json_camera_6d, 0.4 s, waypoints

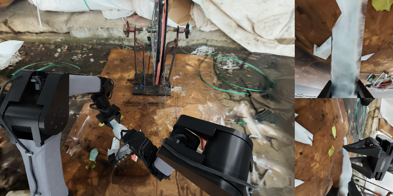R -110 161 582, -64 -25 73, -30 -79 -54, 10. L -162 134 636, 23 78 59, 71 -55 44, 38. Camera 711, 0 -61 -79
{"right": {"position": [-0.110, 0.161, 0.582], "rotation": [-0.706, 0.565, -0.427, -0.302, -0.785, -0.540], "gripper": 0.010}, "left": {"position": [-0.162, 0.134, 0.636], "rotation": [-0.666, -0.316, 0.676, 0.710, -0.547, 0.444], "gripper": 0.038}}

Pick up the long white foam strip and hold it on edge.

{"right": {"position": [-0.109, 0.163, 0.583], "rotation": [-0.706, 0.566, -0.426, -0.309, -0.787, -0.534], "gripper": 0.005}, "left": {"position": [-0.162, 0.134, 0.636], "rotation": [-0.666, -0.317, 0.675, 0.710, -0.547, 0.444], "gripper": 0.072}}
